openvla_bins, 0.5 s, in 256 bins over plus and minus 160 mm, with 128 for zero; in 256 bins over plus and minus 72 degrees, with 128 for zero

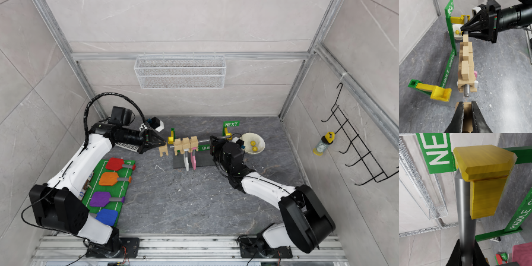R 58 28 847, -37 -58 72, 0 78 63, 12. L -153 39 771, 82 19 55, 23 76 -61, 10. Camera 890, 0 -64 -77

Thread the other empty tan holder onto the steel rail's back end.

128 128 128 128 128 128 0 128 128 128 128 128 128 0
